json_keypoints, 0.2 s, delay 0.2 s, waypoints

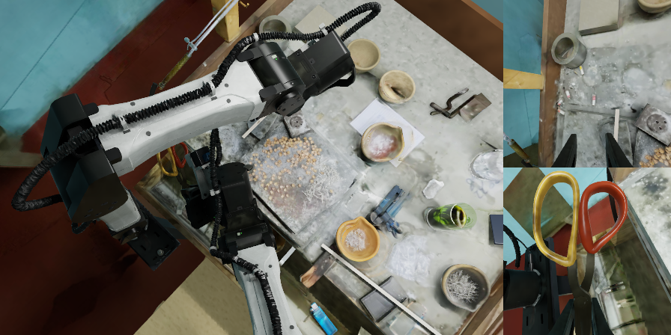R 136 181 61, -19 75 -63, 85 -19 -49, 16. L 416 191 167, 46 38 -81, 9 -92 -38, 27. Camera 145 21 740, 17 14 -97, 69 -72 2
{"right": {"points": [159.8, 90.6, 136.7, 121.1, 184.2, 69.9, 151.7, 177.4, 52.4]}, "left": {"points": [361.4, 146.0, 263.5, 418.0, 169.8, 157.8, 414.0, 213.2, 175.9]}}

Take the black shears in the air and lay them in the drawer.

{"right": {"points": [135.5, 110.4, 82.3, 110.9, 175.1, -16.2, 130.6, 172.6, -20.7]}, "left": {"points": [362.0, 151.3, 254.9, 409.3, 187.4, 148.0, 405.4, 228.6, 170.6]}}
